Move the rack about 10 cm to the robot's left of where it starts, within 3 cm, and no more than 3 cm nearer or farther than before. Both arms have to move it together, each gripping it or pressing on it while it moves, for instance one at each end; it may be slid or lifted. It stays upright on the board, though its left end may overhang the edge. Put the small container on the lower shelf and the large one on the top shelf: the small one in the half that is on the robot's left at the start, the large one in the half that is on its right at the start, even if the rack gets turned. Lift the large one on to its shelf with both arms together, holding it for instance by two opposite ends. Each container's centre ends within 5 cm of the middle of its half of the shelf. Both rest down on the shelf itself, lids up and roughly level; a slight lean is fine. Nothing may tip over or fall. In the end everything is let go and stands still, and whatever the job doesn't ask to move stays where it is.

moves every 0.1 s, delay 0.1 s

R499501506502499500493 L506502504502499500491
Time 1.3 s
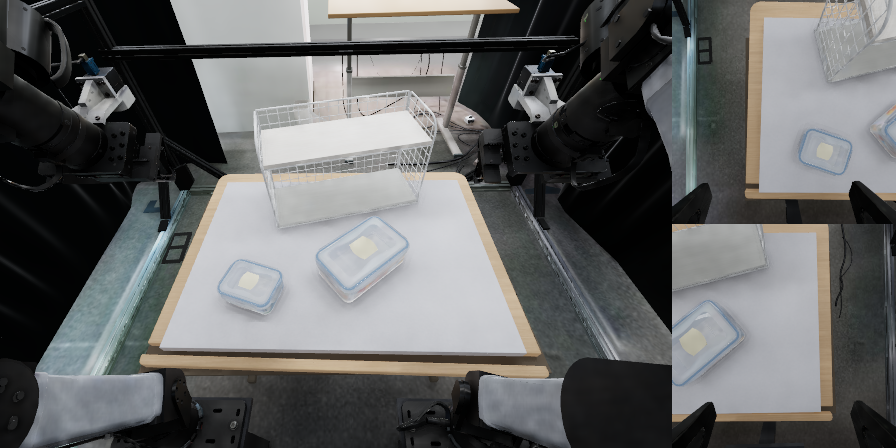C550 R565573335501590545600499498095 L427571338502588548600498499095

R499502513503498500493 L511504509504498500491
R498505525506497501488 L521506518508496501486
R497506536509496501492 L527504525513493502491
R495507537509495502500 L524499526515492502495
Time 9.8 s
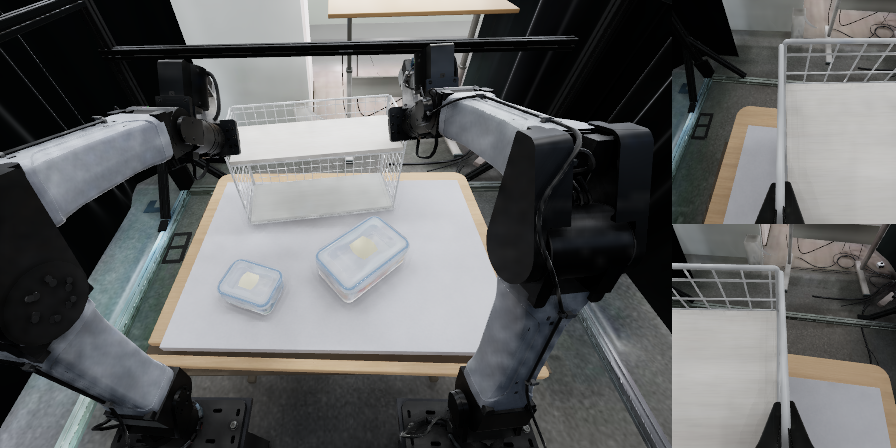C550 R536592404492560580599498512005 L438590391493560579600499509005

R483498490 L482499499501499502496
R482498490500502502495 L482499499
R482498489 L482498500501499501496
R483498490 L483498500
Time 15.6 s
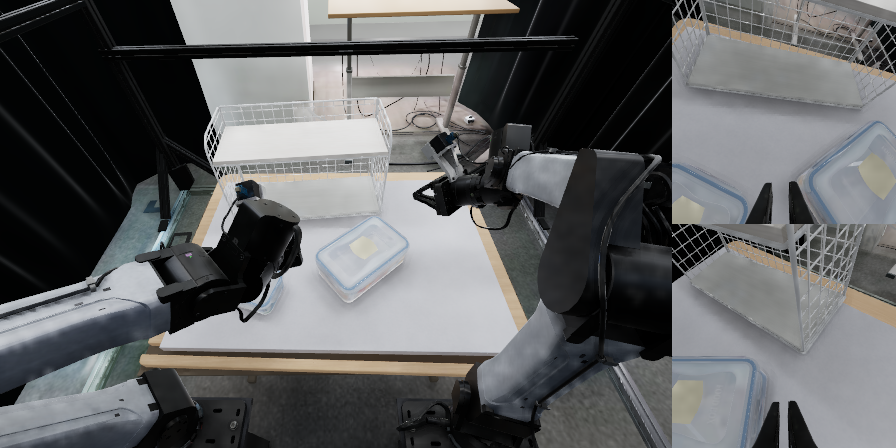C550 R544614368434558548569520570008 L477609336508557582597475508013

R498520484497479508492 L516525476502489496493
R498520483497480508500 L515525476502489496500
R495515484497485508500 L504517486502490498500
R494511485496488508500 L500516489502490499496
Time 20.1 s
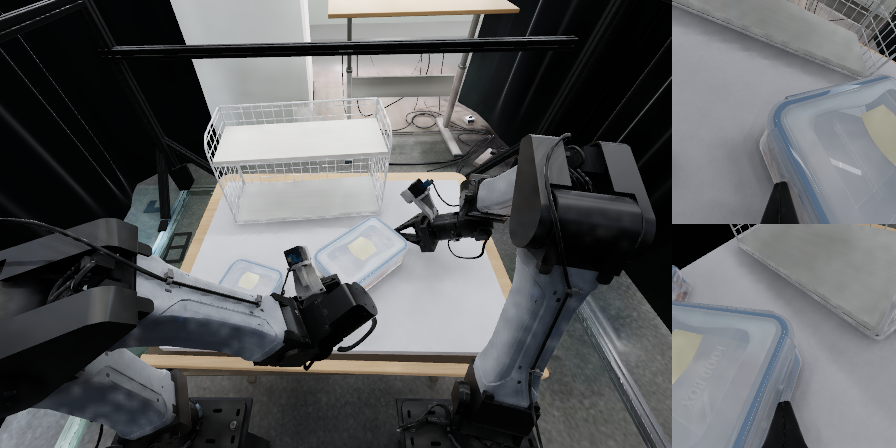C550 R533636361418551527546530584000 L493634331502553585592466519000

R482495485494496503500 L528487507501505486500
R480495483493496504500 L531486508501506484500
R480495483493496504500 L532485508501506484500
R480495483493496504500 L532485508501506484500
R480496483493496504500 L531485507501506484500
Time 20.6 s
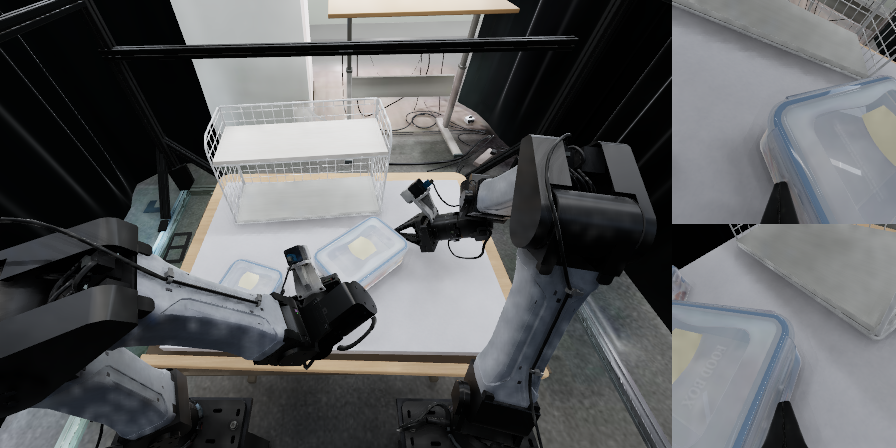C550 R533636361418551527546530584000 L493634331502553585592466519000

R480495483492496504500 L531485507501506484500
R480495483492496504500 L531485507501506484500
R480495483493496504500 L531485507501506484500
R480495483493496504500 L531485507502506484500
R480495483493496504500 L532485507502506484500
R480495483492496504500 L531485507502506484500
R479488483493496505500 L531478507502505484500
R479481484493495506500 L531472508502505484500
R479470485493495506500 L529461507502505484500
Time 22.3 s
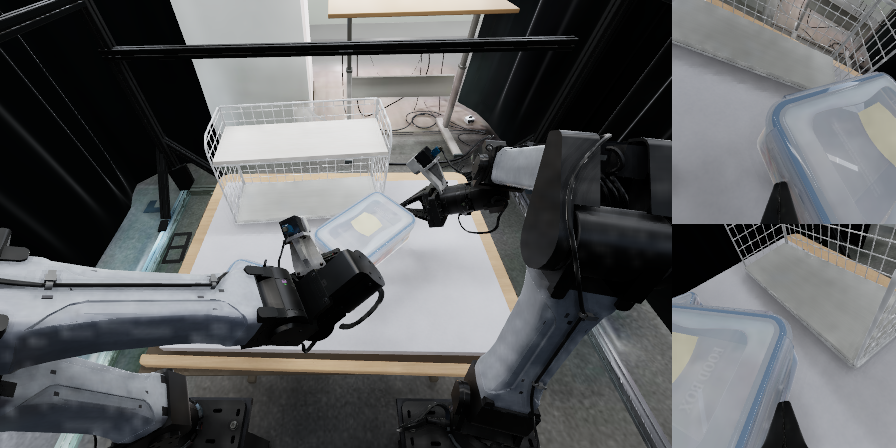C550 R534617363419551528547528584000 L495615332504553585591464519000

R477481481493495507500 L519478504502504488500
R478482483494495506500 L521480504502504487500
R478482485495495506500 L522479505502504486500
R478482486496495506500 L522478505503504485500
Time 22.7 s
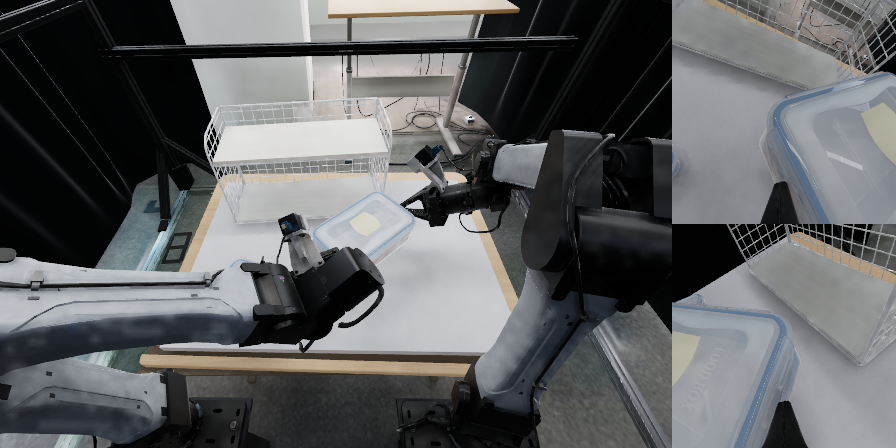C550 R534616362419552527547530583000 L494615331502554584592466519000

R479482486496495506500 L523478506503504485500
R479482486496496506500 L523478506503504485500
R479482486496496506500 L523478506503504485500
R478477490499497504500 L522470509504506484500
R477473493502498501500 L521463513506508482500
R476465495503500501500 L518451517507512482500
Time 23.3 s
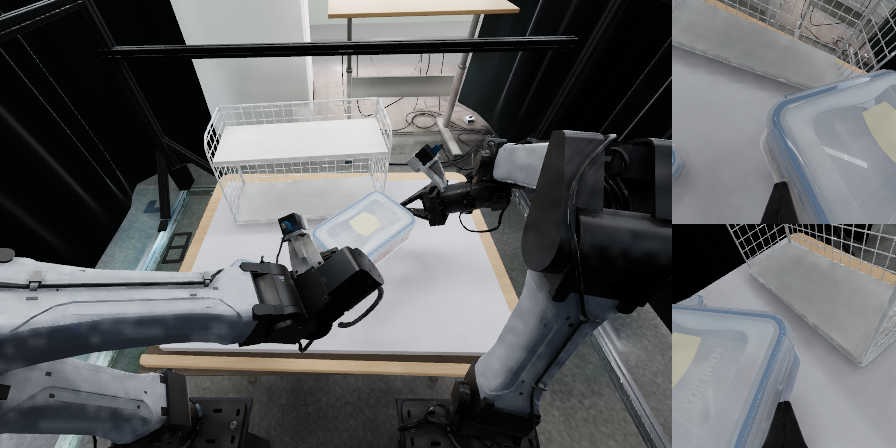C550 R533615363419552528548529583000 L493614332503554584592466518000

R477459495502503502500 L517443520507515483500
R477454493500506505500 L515439521507520486500
R477450492499507506500 L515437521507523489500
R478446493500508506500 L516432522508526490500
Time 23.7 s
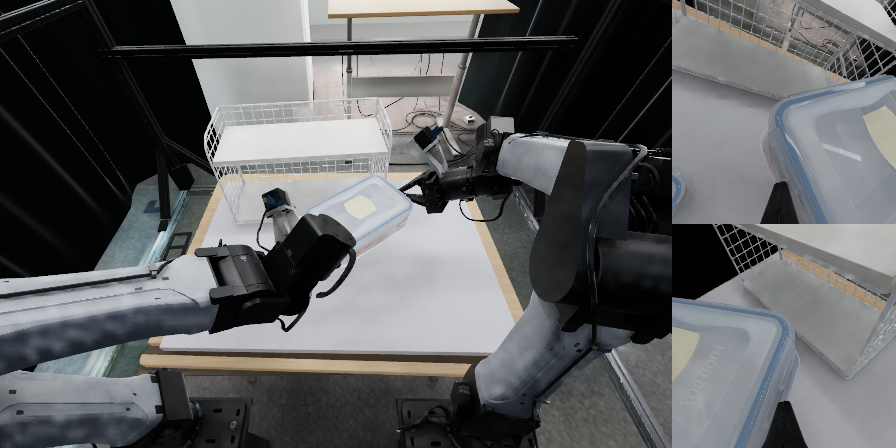C550 R532603364423552537555523580000 L488603338510553584592463512000

R478443495500508506500 L517429520509528490500
R477442495500509506500 L517430518509529491500
R477441496501509506500 L518431516510531492500
R476439497502510506500 L520435516509533493500
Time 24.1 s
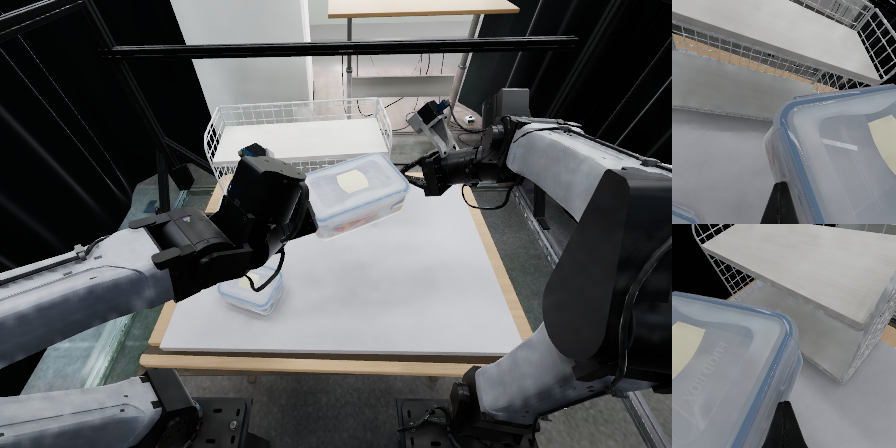C550 R530591364428551547565525572000 L483590346520552583593464501000

R476436498504510506500 L521438516509535494500
R475436498505511506500 L522441516508536495500
R476436499506512506500 L524447517507537496500
R477437500506512506500 L525451516506537496500
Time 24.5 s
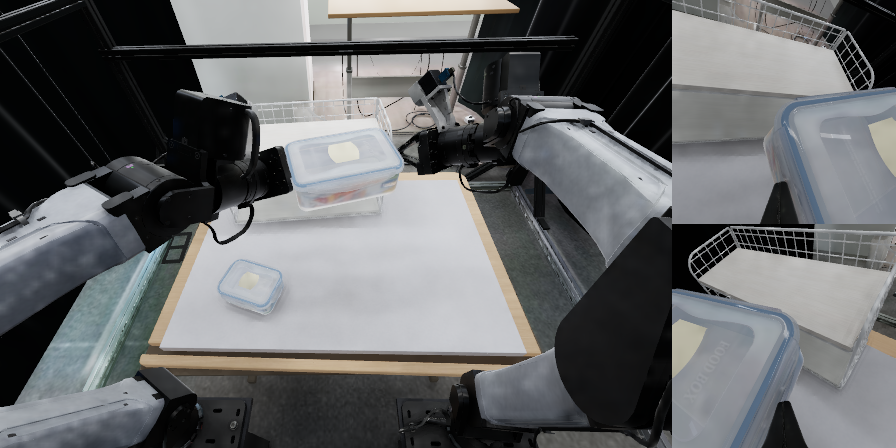C550 R527579365436551557575526561000 L477577355531552579593465487000

R477437502507511506500 L525453514506538495500
R477447512507508505500 L527457515507535493500
R477458521506506505500 L528462517507533492500
R478470532505503505500 L530471522508528492500
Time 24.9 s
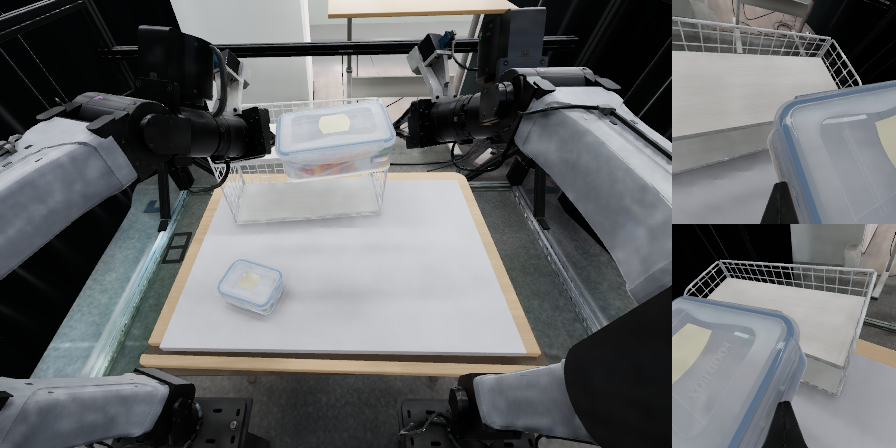C550 R525567368443549566582525552000 L474570365542555573590466473000

R477481541504500505500 L531477527508525492500
R478484532505497504500 L532479516508523492500
R475481532508495504500 L531477519509521491500
R472474534510494504500 L530474523511519491500
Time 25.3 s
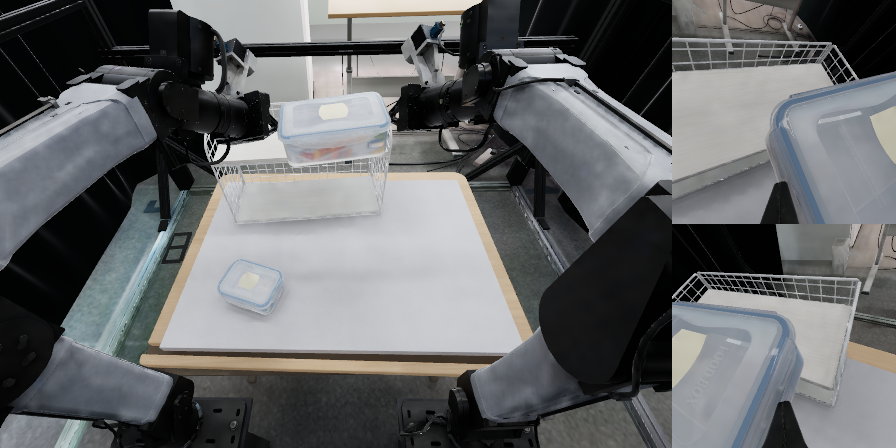C550 R525571379447553566585528545000 L474572376546557568589466468000

R471469528512493504500 L529472519511518491500
R469472532511493504500 L529476523511518491500
R468475534510493505500 L530476526510518491500
R468472528510493505500 L530473520511518491500
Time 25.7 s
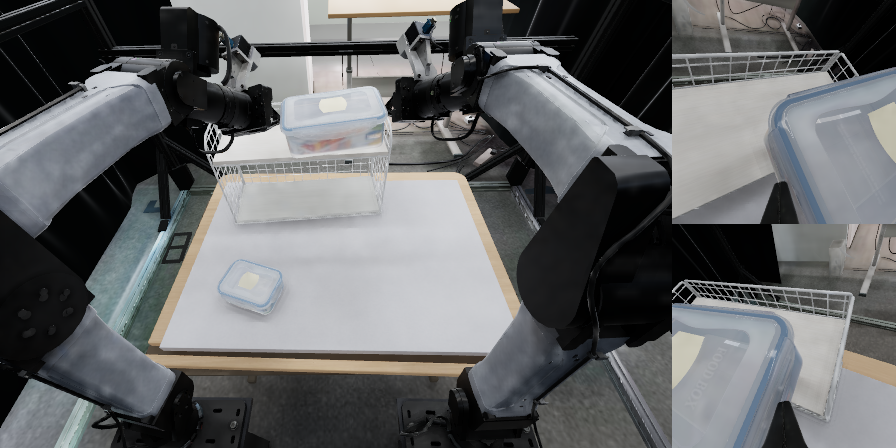C550 R524571390448552567585527545000 L473573386547556568588466468000

R467479529509492505500 L530476522510518491500
R465481530508492504500 L530479523509518491500
R464481532509492504500 L531479526510518491500
R463486528508492504500 L531485522510518492500
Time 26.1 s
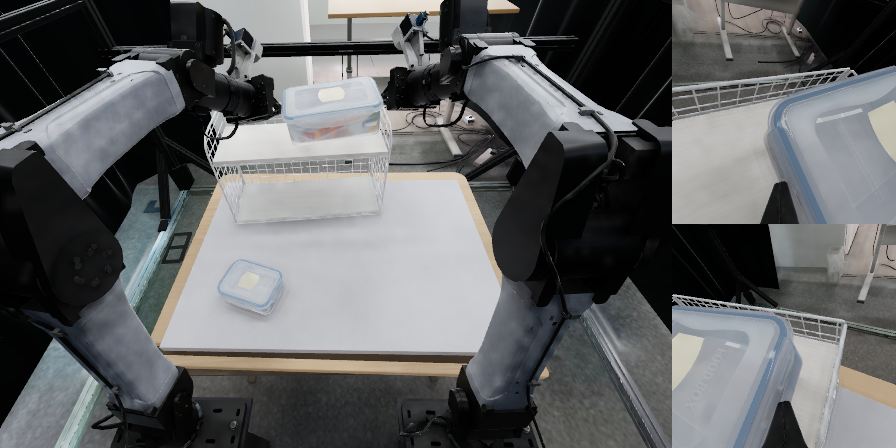C550 R523571401448551568585526546000 L473573397547555569588466467000

R465497516506492504500 L532494510509518492500
R466501510506492504500 L534496504510518491500
R466502505506492504500 L534497500510517491500
R466503503506492505500 L533500498509517491500
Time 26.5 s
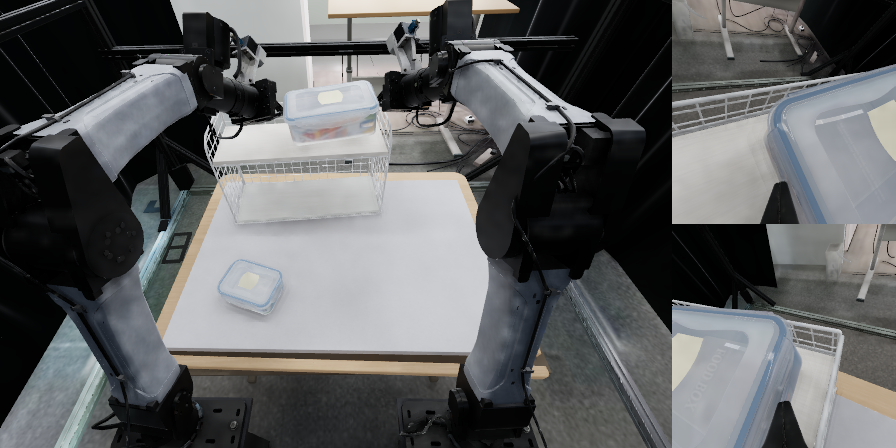C550 R523578405448553567585527545000 L472580401547556568588466467000

R466503502506492505500 L533499497508517492500
R466499503507492505500 L533495497508517491500
R466495503507492504500 L533493497509517491500
R466491503508492504500 L533493496508517491500
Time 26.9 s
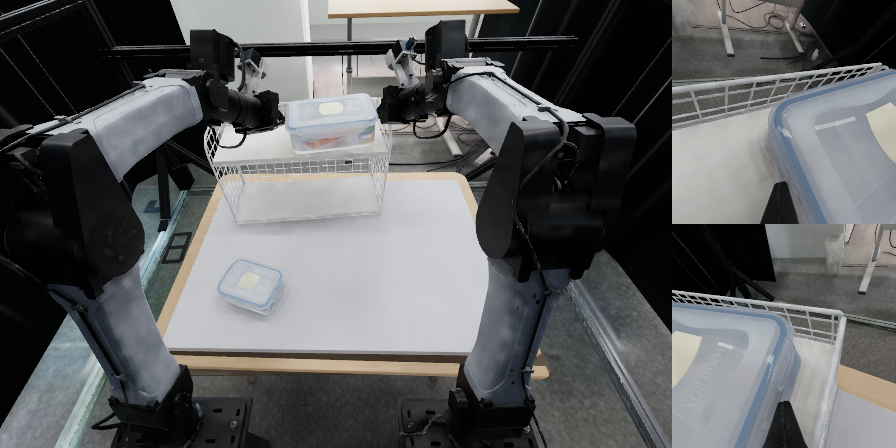C550 R523584405448555566586528543000 L472584402547556568588466467000

R466491503508491504500 L532496495507517492500
R465490502508491505500 L532496493506517492500
R466493501506491504500 L532499492505516492500
R466496500505491504500 L532502491503516493500
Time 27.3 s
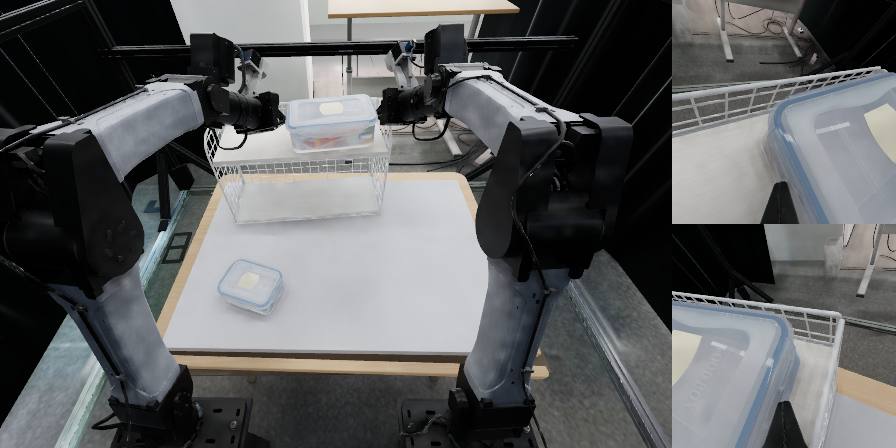C550 R523584406449553567586527544000 L472584403548554569588466466000

R466499499504491504500 L532503490502516493500
R466498499504491504500 L532502490502516493500
R466498498503491504500 L532502490502516493500
R466499497502491504500 L532502490502516493500
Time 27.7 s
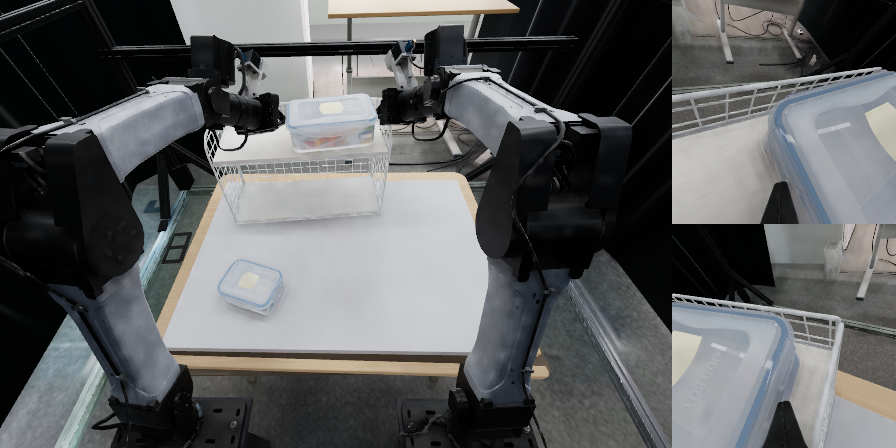C550 R523584407448552568586527544000 L472584403548554569588466466000

R466499497502491504500 L532502490502516493500
R466499497502491504500 L532502490502516493500
R466499497502491504500 L532502490502516493500
R466499497502491504500 L532502489502516493500
R466499497502491504500 L532502489502516493500
R466499497502491504500 L532501489502516493500
R466499497502491504500 L532501489501516493500
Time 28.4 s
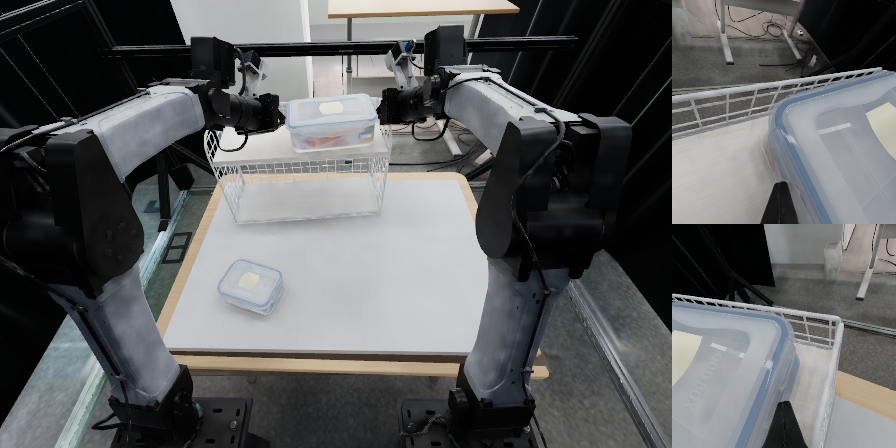C550 R523584407448552568586527544000 L472585403548553570588466466000

R466499497502491504500 L532501489501516493500
R477492501503496502500 L519496492501512495500
R487486505504500500500 L506491495501508497500
R495486508504502499500 L498492496501506498500
R504487510504504498500 L491494498500503498500
R504488509504503499500 L490493499
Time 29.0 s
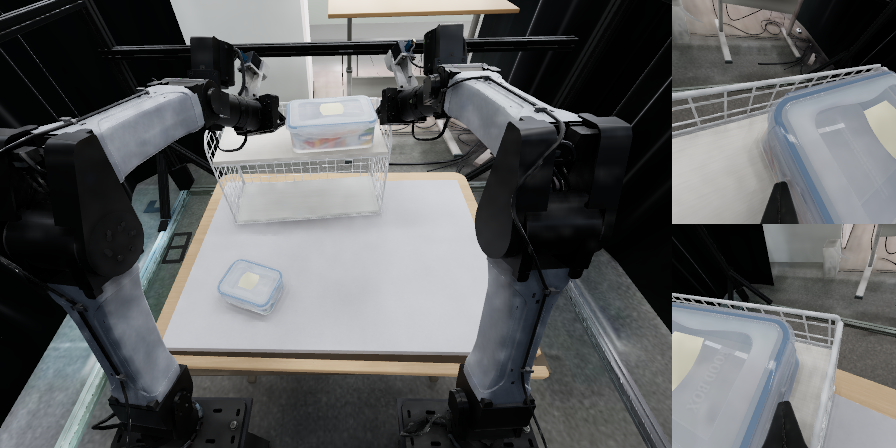C550 R523584407449553568586527543000 L472585402549554568587466464000

R505490508504502499500 L490492499500502498500
R508487505502501500500 L488485498500501498500
R510482502502499500500 L486479496499500498500
R514473496502499500514 L487470490500500498514
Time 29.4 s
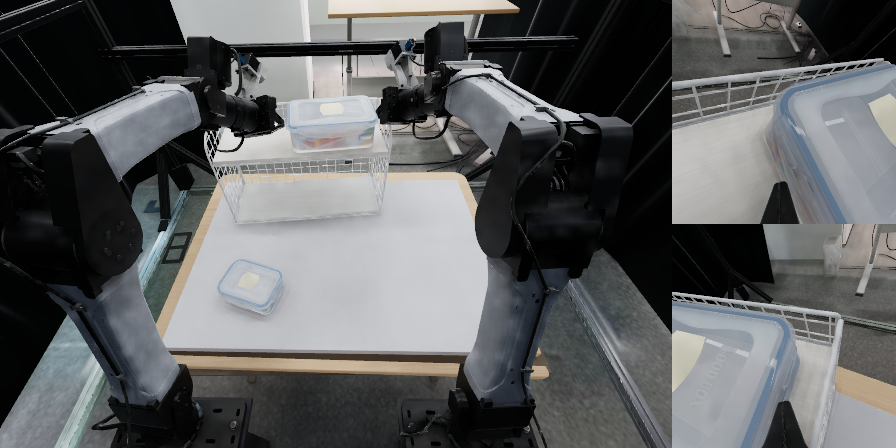C550 R523583406449555566586528543000 L470584401549557566587465466000

R516468491503499500512 L487466483501500498513
R514472478503499499526 L489470470501501498526
R512472466505499499517 L490468458503501498516
R508471467507499499510 L491470461505501498509
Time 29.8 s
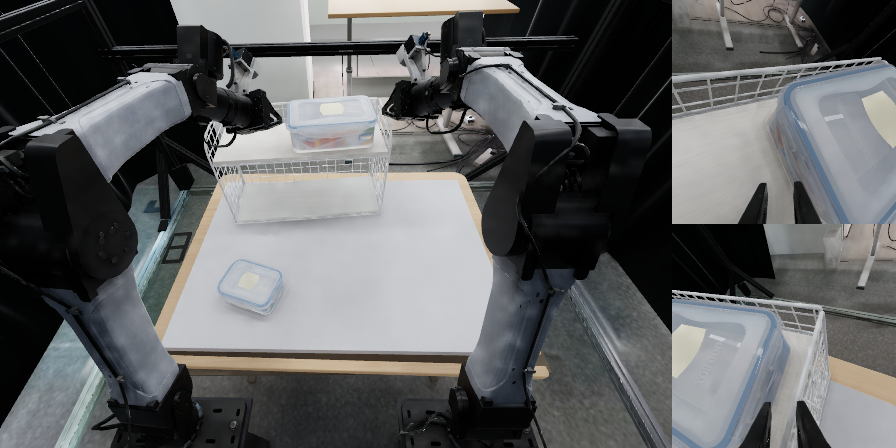C550 R529582401448557563585531542028 L468581395548559565588464468028

R507470464509499499514 L492477460505501498516
R506475465510499499513 L492485461504501498516
R507484464508500499507 L491492460503501499508
R501488466510498498507 L485487462504499501512
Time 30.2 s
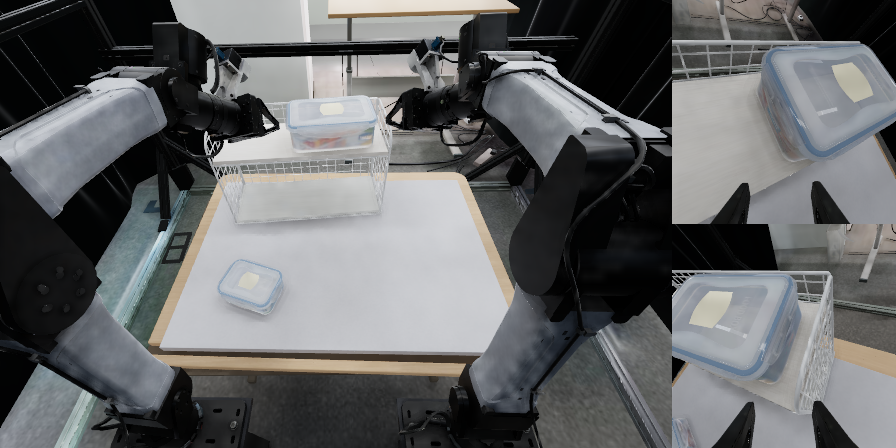C550 R531581386447558562585532542041 L467579382548560564588464468044

R495490469512496498507 L478483464505498502512
R492491475513495498500 L475484469505497503507
R486494479514493498507 L467487473503495506512
R480497482515491497506 L463491475501494508512
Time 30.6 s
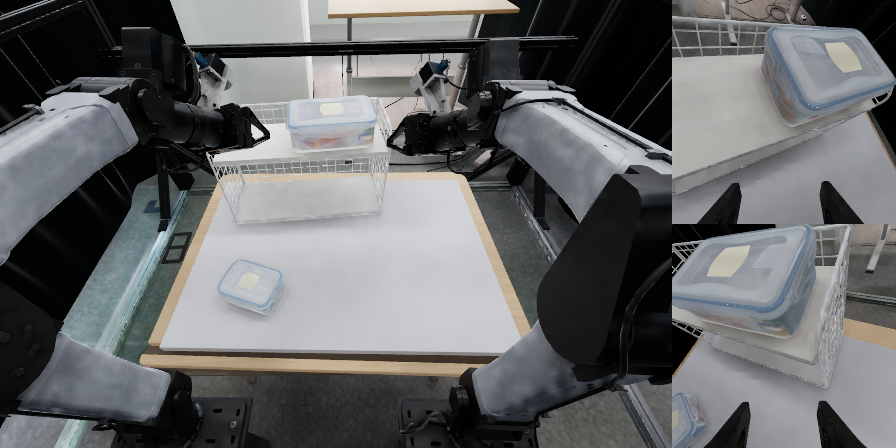C550 R530584375445557561583532545051 L462576372544559567590467470060

R476501482515490497500 L458493476500493510507
R471501481515489498507 L456494474499492510512
R470500482516489498507 L456494473499492511512
R471500482517489498500 L457494472499492511506
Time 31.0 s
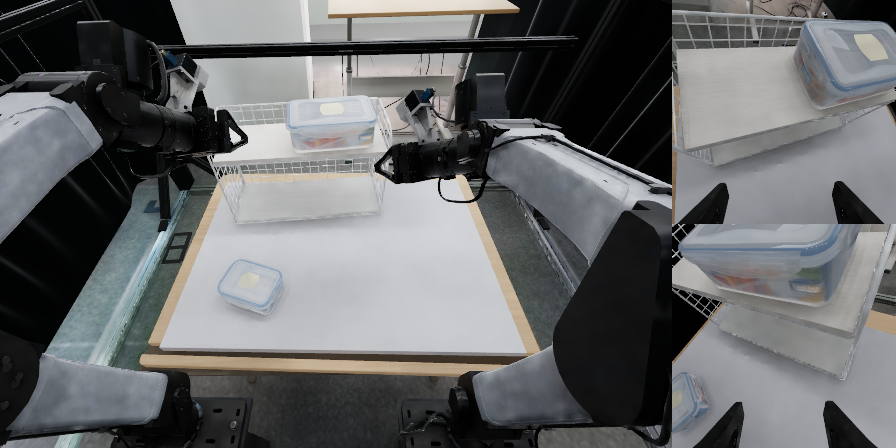C550 R523593365440557556579530554060 L449575366532565569595475479078

R471500483517489498506 L457493472499492511512
R471501483517489499506 L457492473499492512512
R472501484517489499500 L457492473499492512507
R472502483517489499507 L459490475500493511505
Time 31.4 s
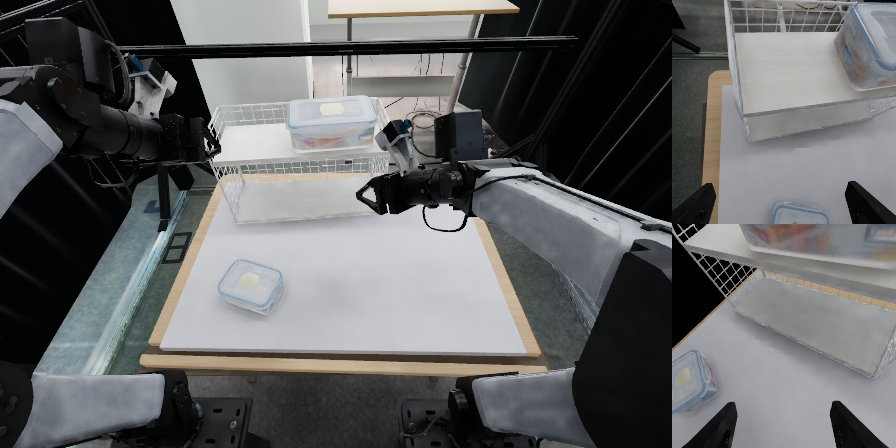C550 R514601356434555551572526565066 L436575359518571568598485489090

R471501484517490499507 L460487476501493511505
R471502484517490500500 L462485477502494511500
R471502484517490500507 L471484481502496509500
R473503485516491500507 L478485484503497507500
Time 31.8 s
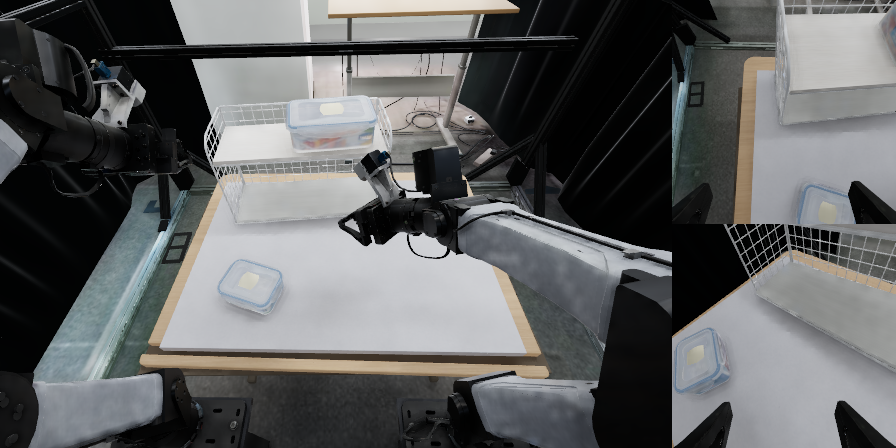C550 R505609347428553545563523574075 L424575353506574567600494497094

R473502486516491500500 L483486487503498506500
R473502487517491500506 L489487491504499504500
R473503487517492501506 L493487493504499503500
R473504487517492501500 L496487496504500502500
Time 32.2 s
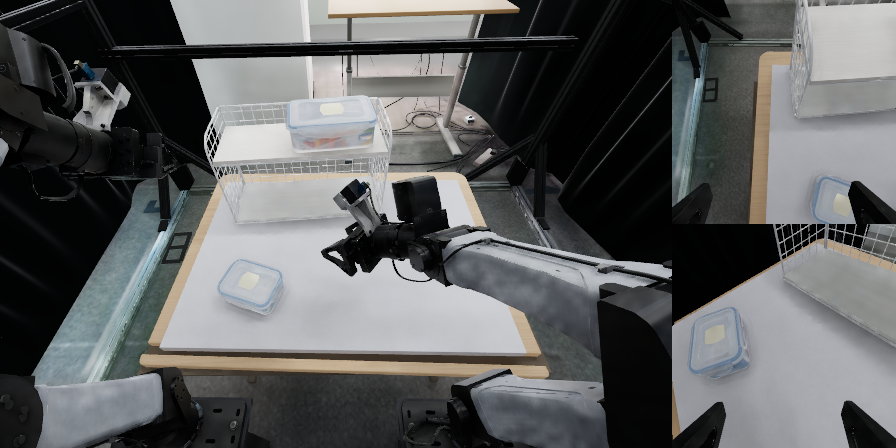C550 R497617337423552538553519583084 L421575351502575566600498498094

R472506488516493501507 L497486496505500502500
R472507489516493501507 L497486497505500501500
R472509489515494501500 L497486497505500501500
R481501498514497502500 L498487498505500501500
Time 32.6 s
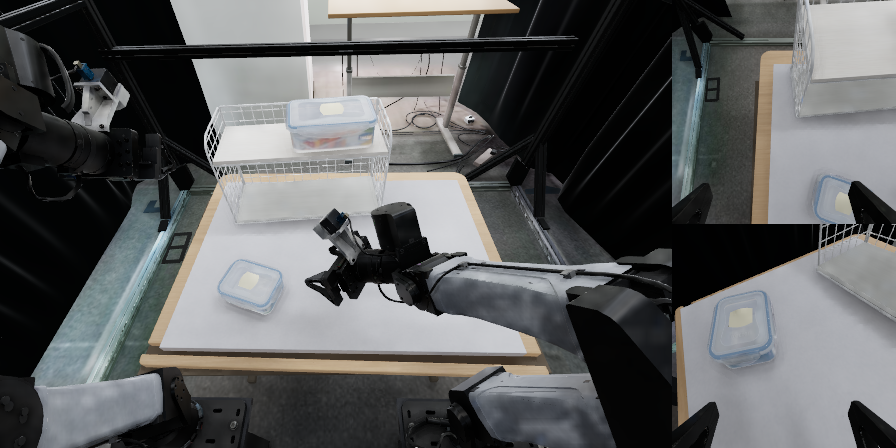C550 R489625328420551531543514589091 L420574350501575567600500499094

R482497501514498502500 L500490499504500500500
R483494503514498503500 L501495501
R481498498512497503500 L500498502
R484500498511498502500 L500500502
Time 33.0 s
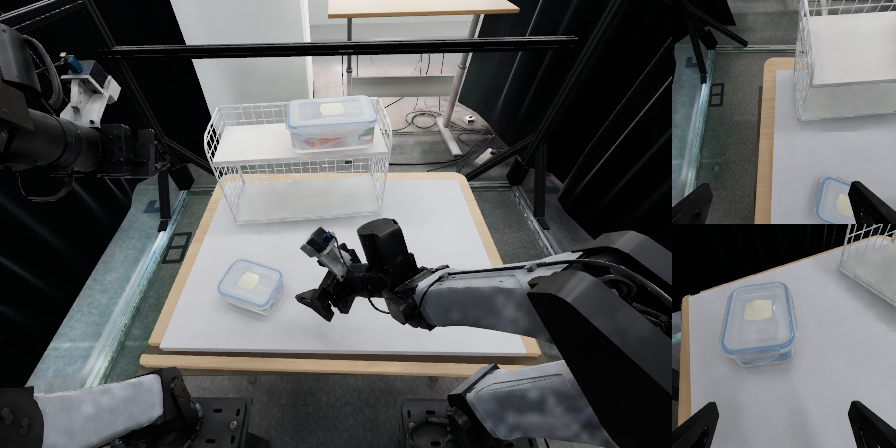C550 R484629324418550528538510592091 L420572349501573569600500499094

R486497501510499502500 L500500502
R488493504511500503500 L500500502
R490492505510500503500
R491493505509500503500
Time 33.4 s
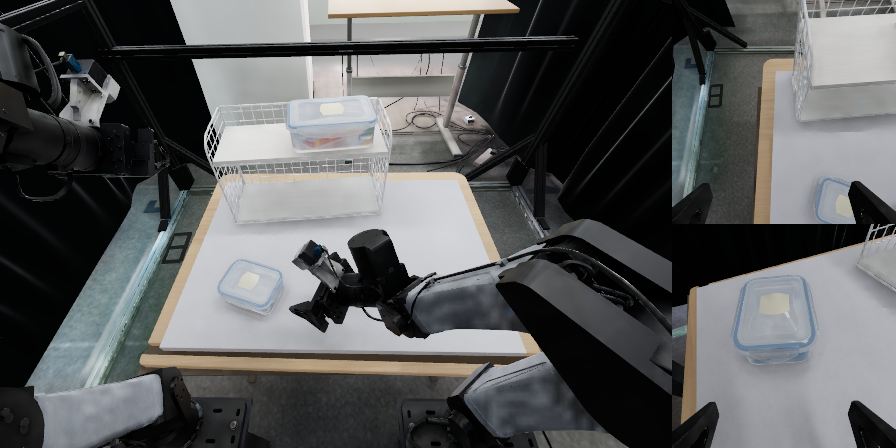C550 R482631321417550526534508594091 L420571349501572569600500499094

R491494504509500503500
R490494503509500503500
R490495502508500502500
R492492505508501502500
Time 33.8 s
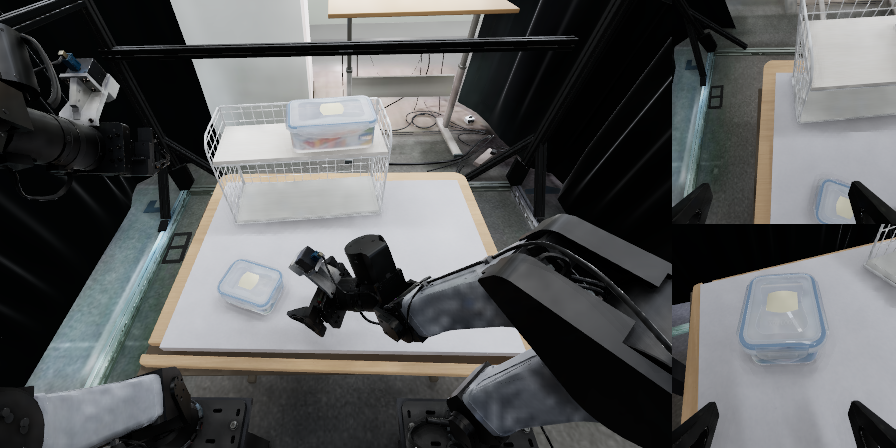C550 R480633319417549525532507595091 L420571350501572570600500499094

R494490507508502503500 L500502500
R495490509507502503500
R495491508507502503500
R495491508506502502500
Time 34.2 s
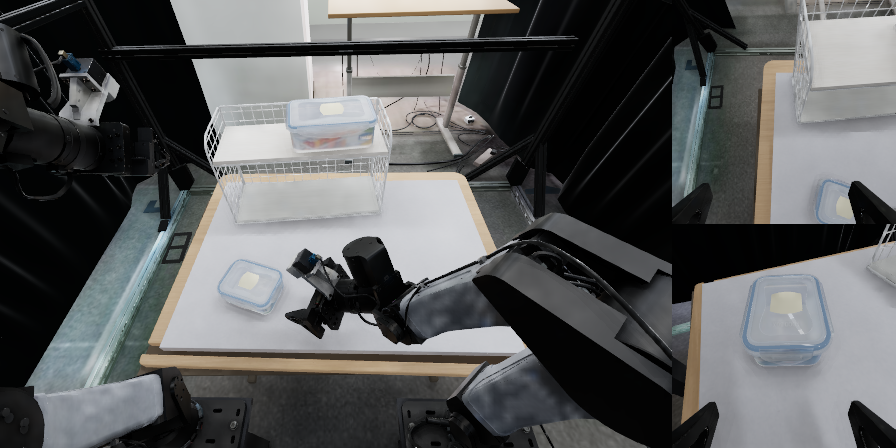C550 R480633319416549525532506595091 L420571350501572570600500499094

R495490508507502502500
R496491507506502502500
R497492506505501502500
R498494504503501502500
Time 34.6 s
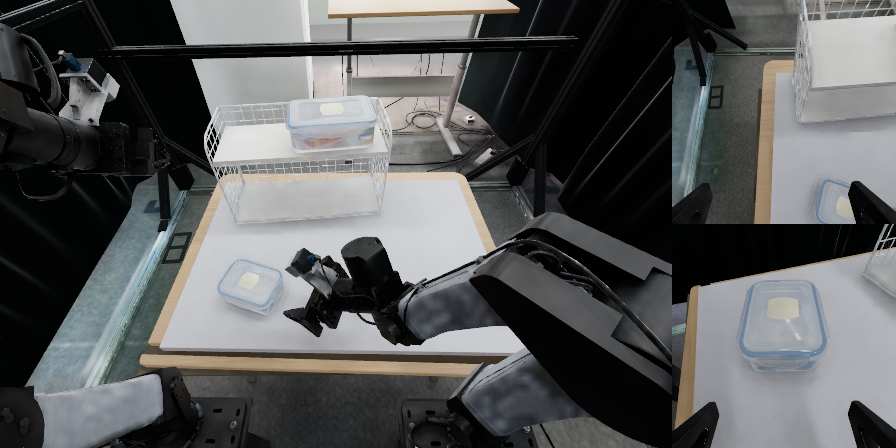C550 R479631321416547528533502594091 L420571350501572570600500499094

R499497502
hold
hold
R500502498
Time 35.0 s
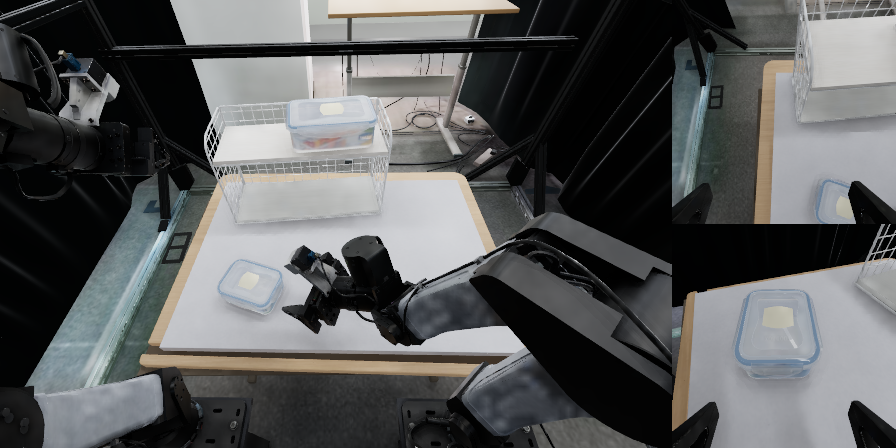C550 R478630322416545530534500594091 L420571350501572570600500499094

R500502498
R501502499
R501502499
R501502499
R501502499
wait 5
R498510500
R495519500
R491530501
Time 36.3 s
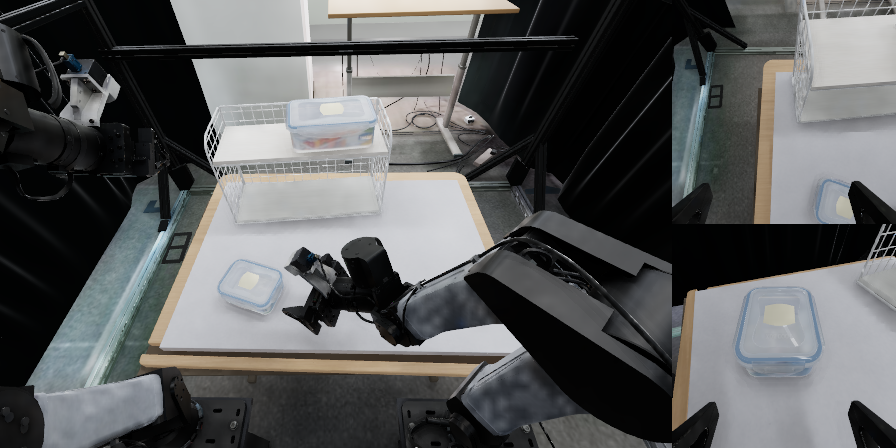C550 R478634321416547529533501594091 L420571350501572569600500499094

R486531503
R480519508504500503500
R476506513506501505500
R472497516505502505500
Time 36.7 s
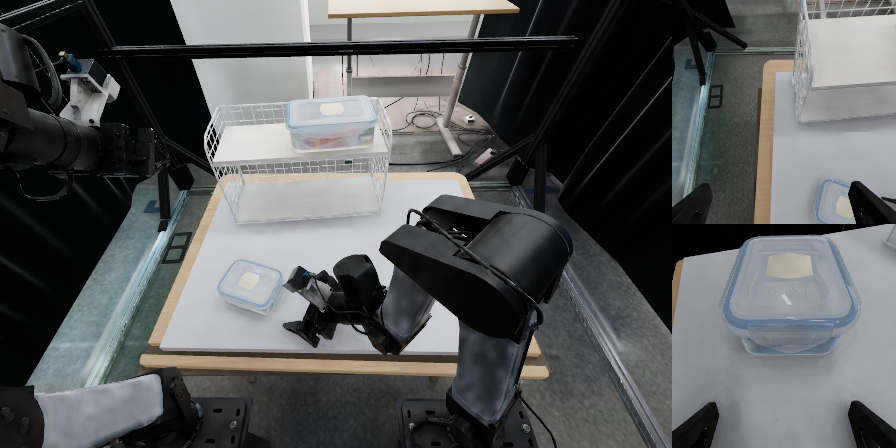C550 R475645320417548526531502595091 L420571350501572569600500499094

R473497515503502503500
R480497512
R483497511
R486499509
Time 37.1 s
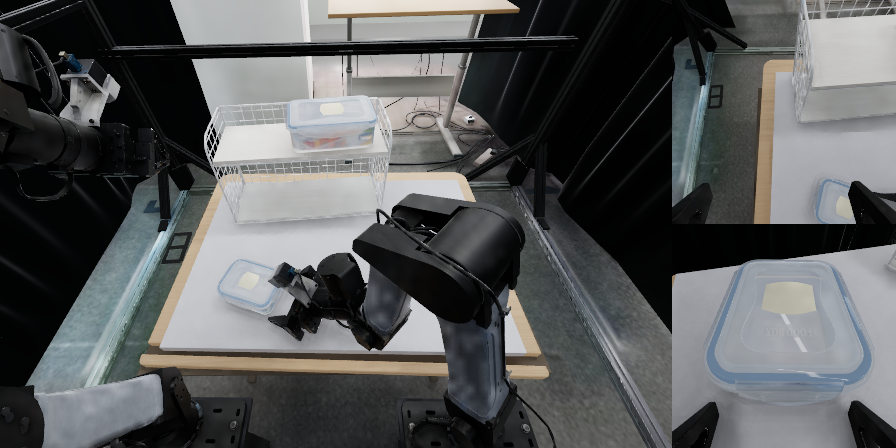C550 R468645323415545528531500595091 L420571350501572569600500499094

R486501508
R487502506
R491502505
R491502505
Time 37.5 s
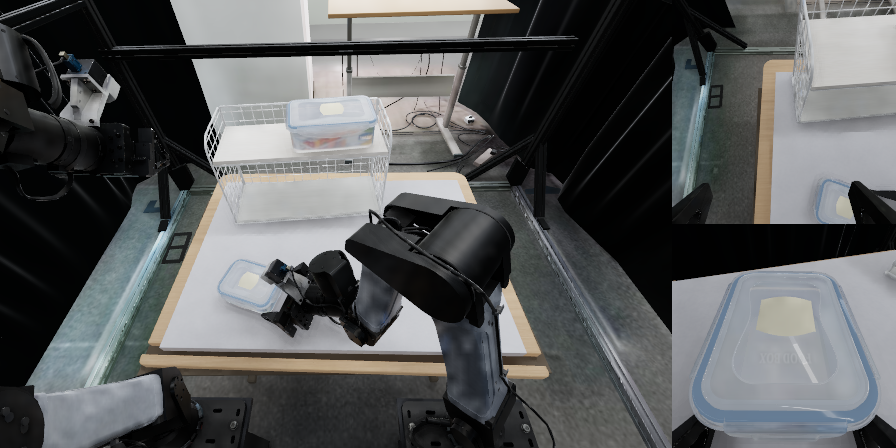C550 R464645325415545528532500595091 L420571350501572569600500499094

R490501506
R489501506
R489501506
R492501504
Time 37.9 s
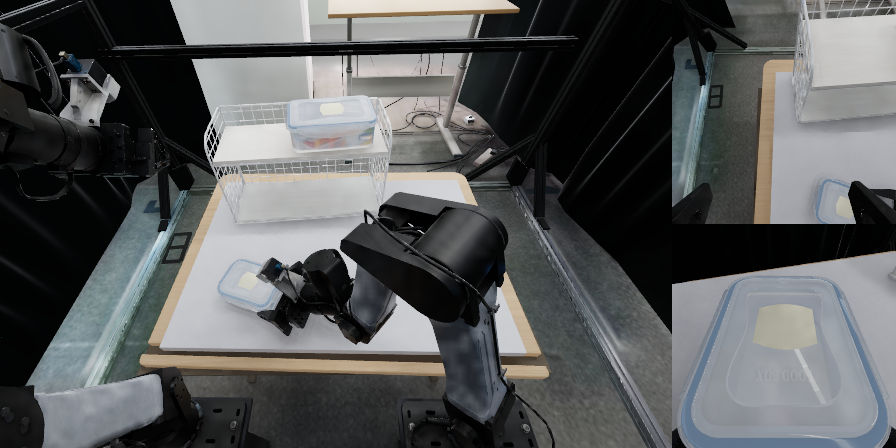C550 R462644326415545529532500595091 L420571350501572569600500499094

R495502504
R497501503
R497501503
R497500503
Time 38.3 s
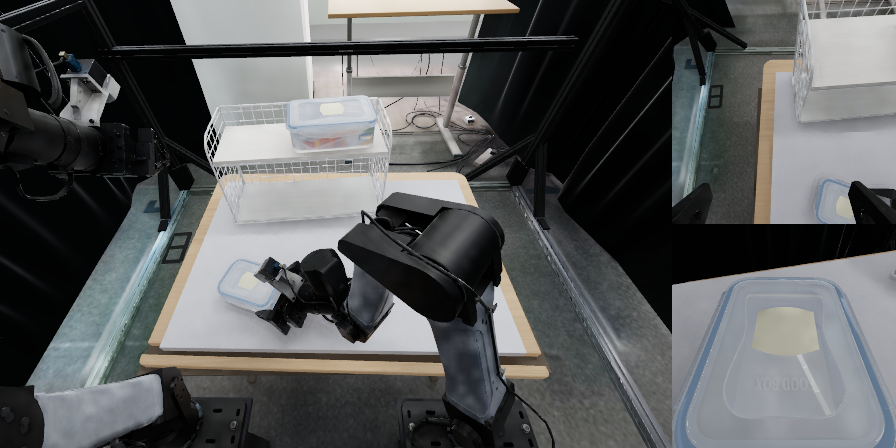C550 R462645326416545529532500595091 L420571350501572569600500499094

R496500503
R497500502
R498501501
hold
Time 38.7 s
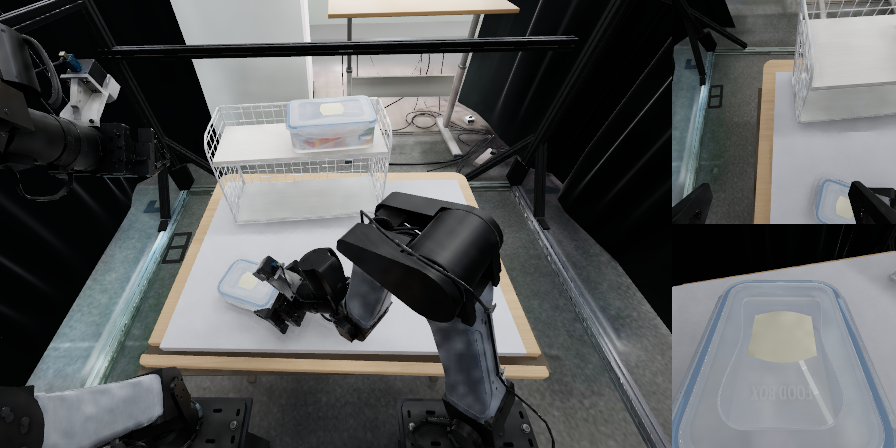C550 R461645327416545529533500594091 L420571350501572569600500499094

hold
hold
hold
hold
R500499500500500500460
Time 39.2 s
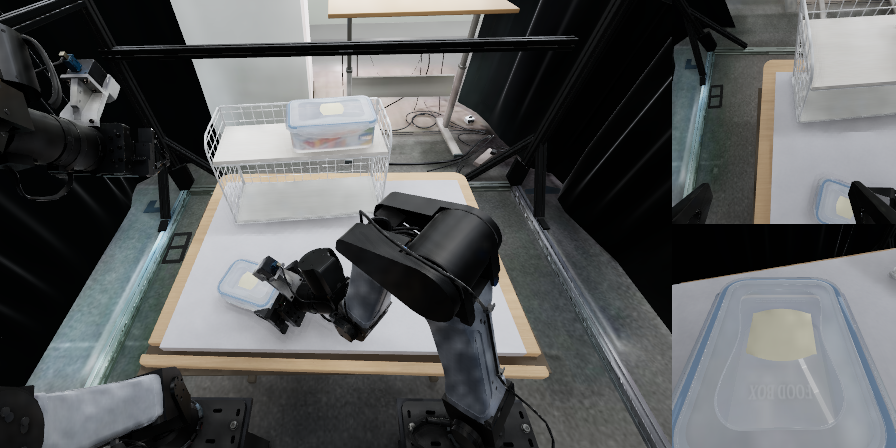C550 R461645327416546529533500594091 L420571350501572569600500499094

R500499500500500500460
R500499500500500500460
R500499500500500500460
R500499500500500500460
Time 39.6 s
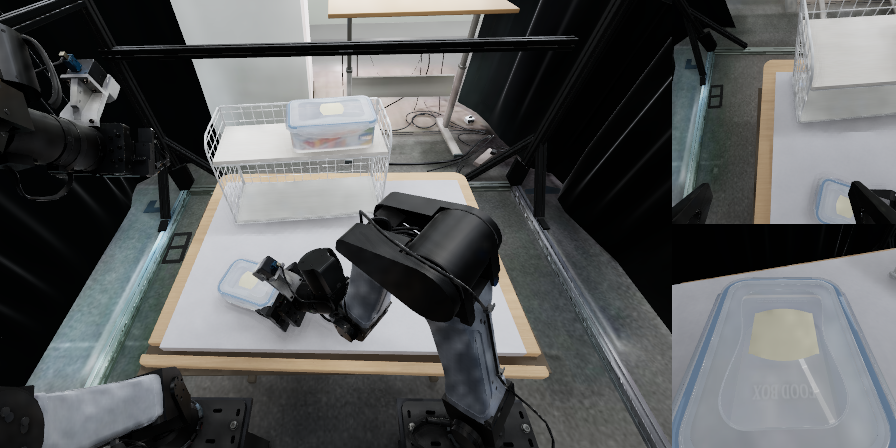C550 R461645327416546529533500594082 L420571350501572569600500499094

R500489500
R500479500
R500470500
R499462501
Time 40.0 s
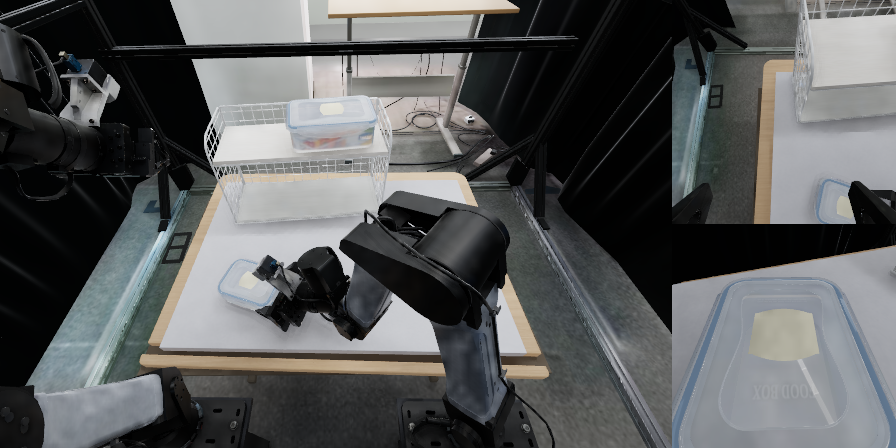C550 R461643326417548529533501594082 L420571350501572569600500499094

R498468502
R497478502
R498488502
R498491501
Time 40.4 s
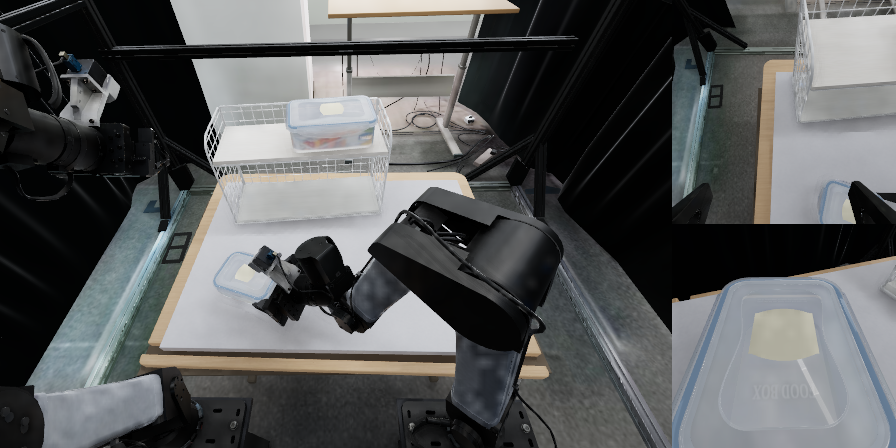C550 R462638326417549528533502594082 L420571350501572569600500499094

R497487503502500503490
R496486503503500504490
R496486503503500504490
R496486503503500504490
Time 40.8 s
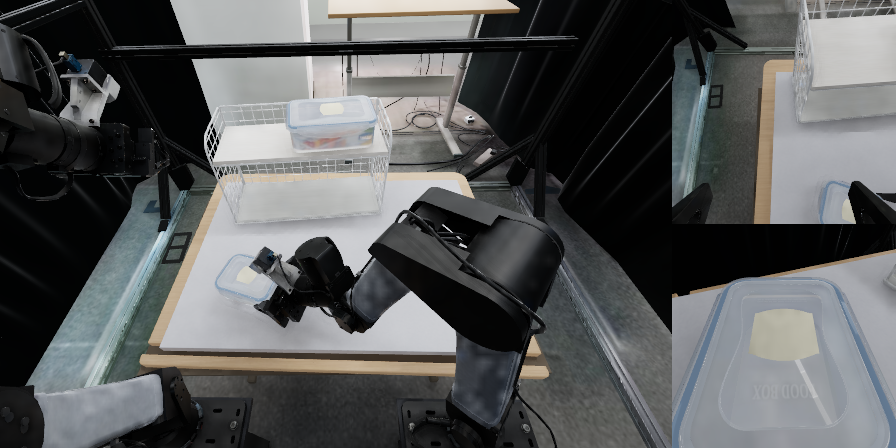C550 R462638326418549528533502594082 L420571350501572569600500499094

R496488503503500503490
R497492502502499503490
R498495502
hold
